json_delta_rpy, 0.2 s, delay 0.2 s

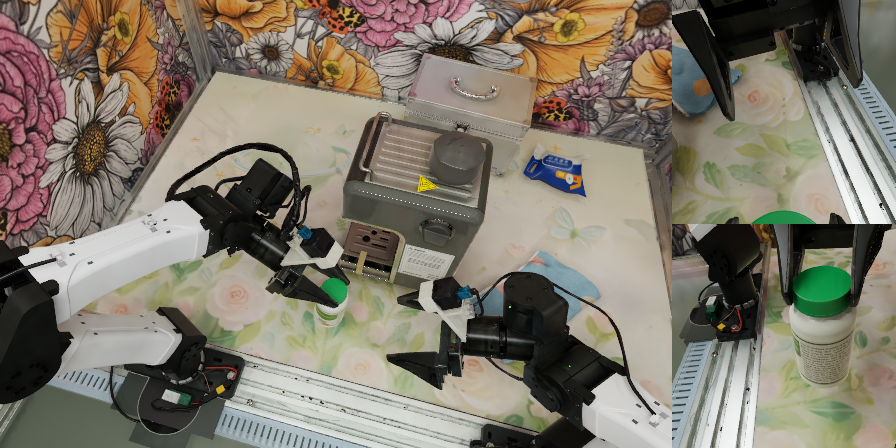R 101 -38 153, -4 95 -31, 99 -1 -17, 96. L 130 73 169, -21 -89 -40, -97 22 1, 40. Camera -130 11 771, 52 12 -84, 25 -97 1

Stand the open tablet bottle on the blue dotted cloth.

{"right": {"position": {"x": -1.4, "y": 0.4, "z": -1.7}, "rotation": {"roll": -0.3, "pitch": -1.7, "yaw": 2.1}}, "left": {"position": {"x": -6.9, "y": -5.9, "z": 0.2}, "rotation": {"roll": 0.3, "pitch": -0.2, "yaw": -2.5}, "grip": 0.34}}
